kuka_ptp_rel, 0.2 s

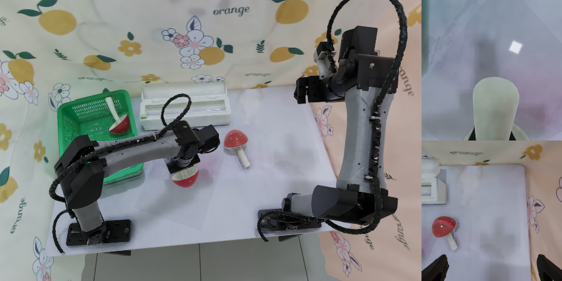R joints -13 78 99 -83 -7 -12, 282 -355 311, 48 1 -87, 1 -100 -1, 93. L joints -62 108 82 -69 -15 -85, 192 43 81, 18 20 -96, 39 -91 -11, 17. Camera -129 -44 868, 46 -3 -89, -7 -100 0

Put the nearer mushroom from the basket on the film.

L: PTP_REL {A1 -0.21, A2 0.26, A3 -0.84, A4 1.14, A5 -0.07, A6 -0.34}
L: GRIP(0.0)
